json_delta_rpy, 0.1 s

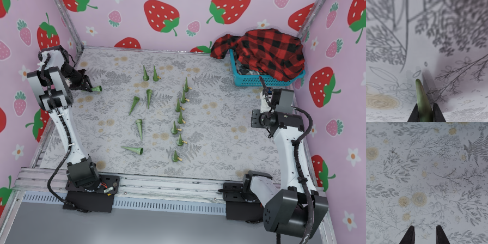R 259 -327 156, 56 0 -83, -1 -100 0, 22. L 452 439 18, 8 -34 -94, 100 5 7, 14. Camera -186 -38 876, 49 1 -87, 6 -100 2

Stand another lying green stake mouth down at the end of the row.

{"right": {"grip": 0.24}, "left": {"position": {"x": 1.9, "y": -3.1, "z": 11.1}, "rotation": {"roll": 1.4, "pitch": -1.2, "yaw": -1.1}, "grip": 0.00}}
